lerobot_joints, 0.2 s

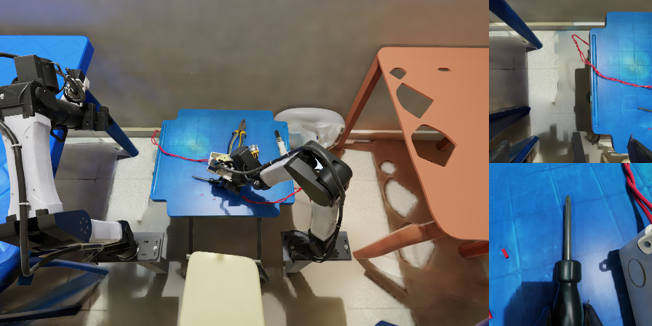R joints 46 106 42 14 -20 -21, 239 19 14, 18 68 -71, 96 -26 -1, 25. L joints 12 77 100 -84 7 12, 275 355 329, 50 0 -86, -1 -100 -1, 92. Camera -183 -48 906, 49 -2 -87, -1 -100 2
{"right_j1.pos": 46.0, "right_j2.pos": 105.7, "right_j3.pos": 41.6, "right_j4.pos": 14.3, "right_j5.pos": -19.8, "right_j6.pos": -21.1, "right_grip.pos": 27, "left_j1.pos": 12.4, "left_j2.pos": 76.7, "left_j3.pos": 100.0, "left_j4.pos": -84.1, "left_j5.pos": 6.6, "left_j6.pos": 12.0, "left_grip.pos": 100}

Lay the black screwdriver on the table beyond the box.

{"right_j1.pos": 45.9, "right_j2.pos": 102.4, "right_j3.pos": 43.3, "right_j4.pos": 9.0, "right_j5.pos": -19.0, "right_j6.pos": -20.7, "right_grip.pos": 8, "left_j1.pos": 12.4, "left_j2.pos": 76.7, "left_j3.pos": 100.0, "left_j4.pos": -84.1, "left_j5.pos": 6.6, "left_j6.pos": 12.0, "left_grip.pos": 100}
